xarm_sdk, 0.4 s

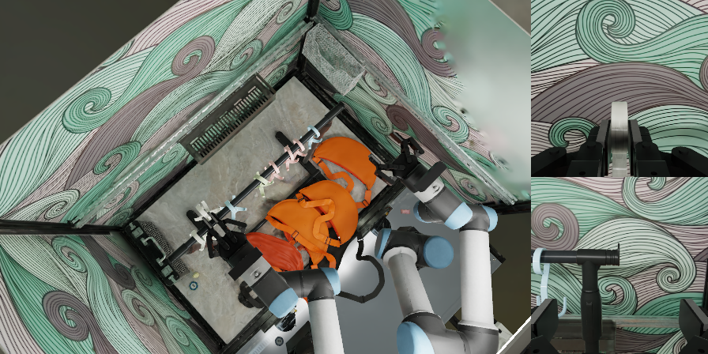R 425 -310 677, 100 1 0, 1 -100 0, 85. L 599 186 726, 100 -2 0, -2 -100 0, 12. Camera 470 107 1645, 12 -11 -99, -69 -72 0
right.set_servo_cartesian([425.4, -309.6, 677.0, 135.5, -89.7, 45.1])
right.set_gripper_position(849)
left.set_servo_cartesian([599.3, 186.2, 726.0, -26.0, -89.7, -154.9])
left.set_gripper_position(123)

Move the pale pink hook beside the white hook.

right.set_servo_cartesian([425.4, -309.8, 677.1, 137.0, -89.7, 43.6])
right.set_gripper_position(850)
left.set_servo_cartesian([568.3, 186.4, 709.9, -24.8, -89.7, -156.1])
left.set_gripper_position(5)
